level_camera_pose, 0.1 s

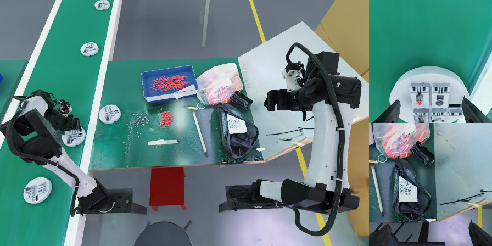R 325 557 365, -2 89 45, 100 1 2, 92. L -549 828 390, 1 100 0, 98 -1 18, 73. Camera 855, -1 89 46, 100 1 0
R581639341498589545600501502092 L363707348501600500598499518073

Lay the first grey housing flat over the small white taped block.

L363708348501600499598499518074
